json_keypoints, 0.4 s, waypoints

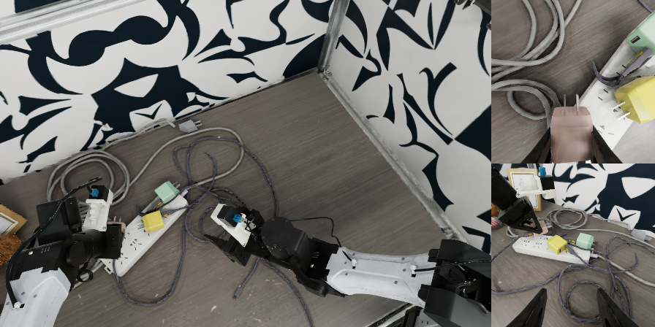R 378 -37 119, 75 57 -33, 60 -80 0, 56. L 484 182 66, 40 -22 -89, -48 -88 1, 39. Camera 164 -9 776, 43 -20 -88, -45 -89 -1
{"right": {"points": [287.2, -105.4, 157.9, 354.5, -6.5, 118.5, 400.6, -67.4, 118.6]}, "left": {"points": [436.3, 208.5, 172.5, 470.0, 155.8, 66.0, 498.0, 207.2, 65.6]}}

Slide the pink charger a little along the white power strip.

{"right": {"points": [287.0, -105.1, 158.1, 354.4, -6.1, 118.7, 400.8, -67.7, 118.6]}, "left": {"points": [438.1, 201.6, 171.3, 480.1, 161.9, 65.7, 490.7, 178.8, 65.4]}}
